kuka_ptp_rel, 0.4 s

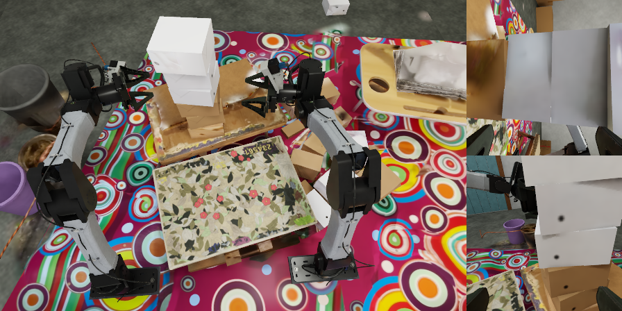R joints 5 114 92 9 -72 -9, 482 -105 305, 21 98 -7, 97 -21 -7, 91. L joints 5 122 107 -11 73 -60, 536 198 297, 34 -93 -12, -4 -14 99, 91. Camera -45 -33 933, 45 -2 -89, -7 -100 -1

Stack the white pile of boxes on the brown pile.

R: PTP_REL {A1 -0.02, A2 0.10, A3 0.02, A4 -0.10, A5 -0.04, A6 -0.03}
R: GRIP(92.0)
L: PTP_REL {A1 0.00, A2 0.05, A3 0.03, A4 -0.01, A5 -0.01, A6 -0.01}
L: GRIP(92.0)
